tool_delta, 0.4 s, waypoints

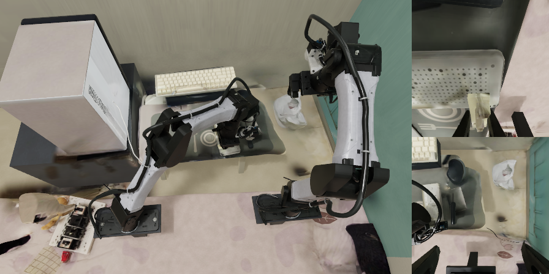R 286 562 493, -4 89 46, 100 1 8, 92. L 53 827 458, -11 99 -2, 17 0 -98, 19. Camera 869, -2 86 51, 100 2 0

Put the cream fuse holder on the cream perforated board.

R500500500 L517507508499504497488
